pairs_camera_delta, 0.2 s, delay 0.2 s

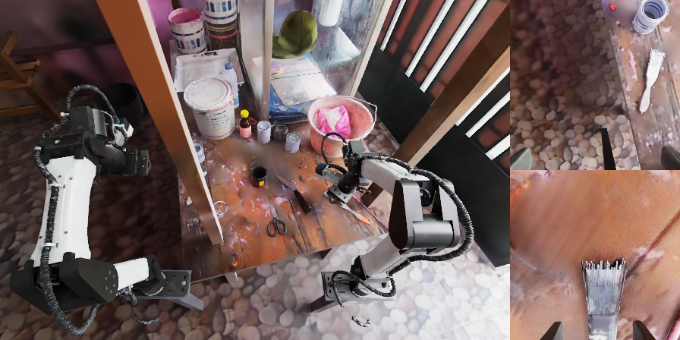R 290 94 886, -10 47 88, 67 -62 40, 49. L -354 -13 711, -1 11 99, 100 1 1, 93. Camera 826, -1 -56 -83

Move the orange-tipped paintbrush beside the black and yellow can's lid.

R: position x=+17 y=+5 z=-7 rotation rx=-7.0 ry=+6.9 rz=-4.0 grip=-1 | L: position x=+0 y=+0 z=+0 grip=+1
